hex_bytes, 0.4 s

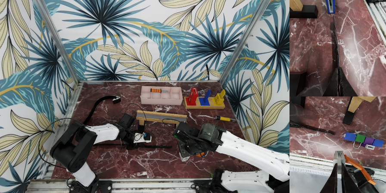R 202 707 253, -3 98 20, 97 -1 22, 8. L -5 836 323, 65 75 -8, -11 -1 -99, 4. Camera 865, 1 77 63, 100 -1 0

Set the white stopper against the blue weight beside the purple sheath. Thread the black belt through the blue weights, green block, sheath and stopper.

7F7A727EA8CF7EC478FFF7D07D17CD7C580182CFFF
